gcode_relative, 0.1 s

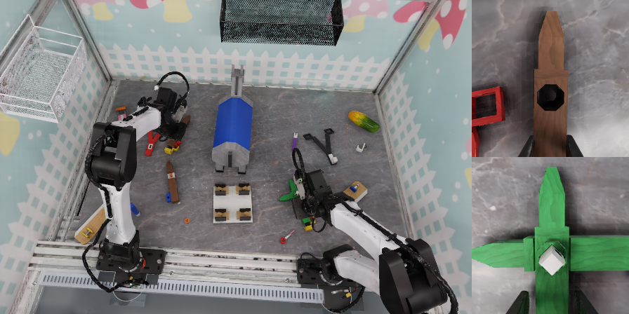R 205 -223 22, 34 11 -93, 31 -95 0, 38. L 460 233 25, 33 -9 -94, -31 -95 -2, 23. Camera -145 -12 944, 49 2 -87, 6 -100 1

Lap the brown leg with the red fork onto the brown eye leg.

T1 G91 G1 X-5.7 Y0.2 Z13.5 A-1.4 B0.5 C3.1 S39.2
T2 G91 G1 X-26.2 Y2.6 Z7.9 A0.6 B0.8 C-8.3 S0.0
